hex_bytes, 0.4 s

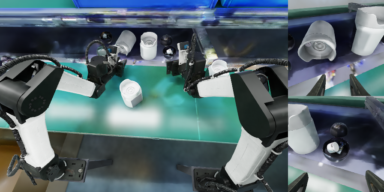R 143 533 445, -23 39 89, 97 1 24, 93. L -133 546 460, 41 30 86, 90 1 -43, 39. Camera 601, -3 91 42, 100 3 0

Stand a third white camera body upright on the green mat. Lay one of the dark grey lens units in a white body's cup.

80D7FC89E8138047E50007E57F48588747E47D799B
